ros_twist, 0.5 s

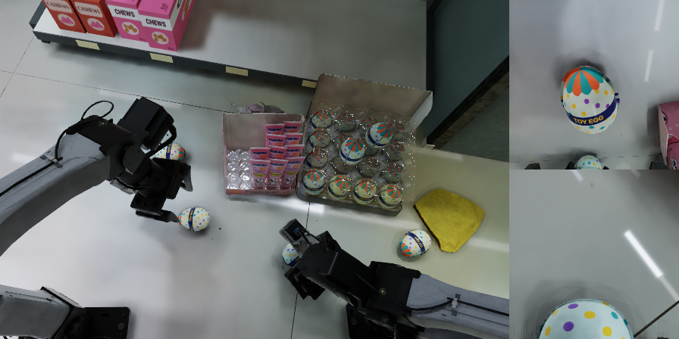R 127 -124 27, 43 39 -81, 69 -73 1, 73. L 220 114 97, -12 -38 -92, 95 -32 1, 66. Camera 0 -4 785, 39 -4 -92, -2 -100 3

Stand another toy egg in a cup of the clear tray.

right_twist: {linear: {x: 0.000, y: -0.001, z: 0.002}, angular: {x: 0.00, y: 0.01, z: 0.00}}
right_gripper: {position: 0.074}
left_twist: {linear: {x: 0.000, y: 0.000, z: 0.000}, angular: {x: 0.00, y: 0.00, z: 0.00}}
left_gripper: {position: 0.066}
